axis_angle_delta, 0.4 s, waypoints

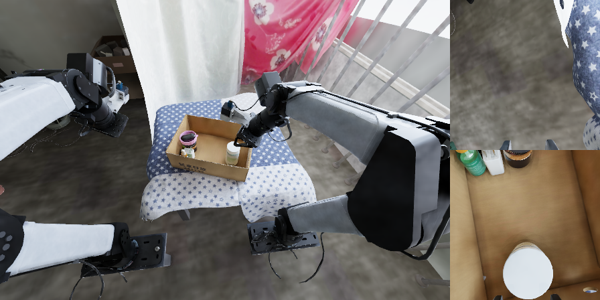R 281 -121 159, 24 43 -87, 87 -50 0, 35. L 329 281 192, 43 28 -86, -23 -89 -40, 27. Camera -65 -17 580, 59 -10 -80, -11 -99 4

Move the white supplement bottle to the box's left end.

right position: 0.6 0.4 -2.5; rotation: 0.15 0.87 -0.47 0.8; gripper: 6.7
left rotation: 0.95 0.28 0.12 0.1; gripper: 2.7
